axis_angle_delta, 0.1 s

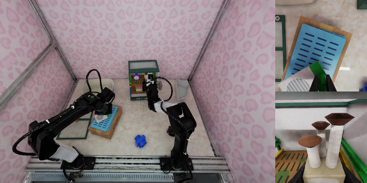R 524 -139 227, 100 8 -1, 8 -100 -1, 54. L 276 145 167, 34 1 -94, 5 -100 1, 14. Camera -145 -62 880, 64 0 -77, 1 -100 0

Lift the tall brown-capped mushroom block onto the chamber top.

right position: 0.0 0.0 0.1; rotation: 0.20 -0.98 0.09 0.5; gripper: 1.3
left gripper: 0.0
